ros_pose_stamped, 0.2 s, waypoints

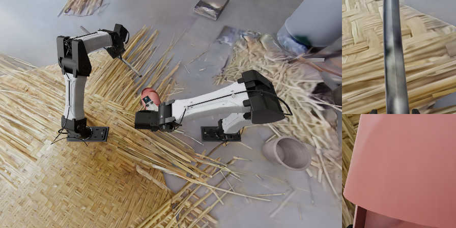R 69 -27 182, 43 21 -88, 56 -82 8, 80. L 564 304 127, 45 53 -72, 74 -67 -4, 32. Camera -128 -91 746, 36 0 -93, 0 -100 0
right_pose: {position: {x: 0.0693, y: -0.0270, z: 0.1817}, orientation: {x: -0.923, y: -0.296, z: -0.244, w: 0.037}}
right_gripper: {position: 0.0798}
left_pose: {position: {x: 0.5637, y: 0.3045, z: 0.1268}, orientation: {x: -0.852, y: -0.368, z: -0.333, w: 0.165}}
left_gripper: {position: 0.0324}

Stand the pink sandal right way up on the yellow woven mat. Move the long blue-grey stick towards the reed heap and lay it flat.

right_pose: {position: {x: 0.0070, y: 0.0135, z: 0.1888}, orientation: {x: -0.850, y: -0.464, z: -0.221, w: 0.115}}
right_gripper: {position: 0.0501}
left_pose: {position: {x: 0.5440, y: 0.2405, z: 0.1392}, orientation: {x: -0.865, y: -0.332, z: -0.346, w: 0.144}}
left_gripper: {position: 0.0000}
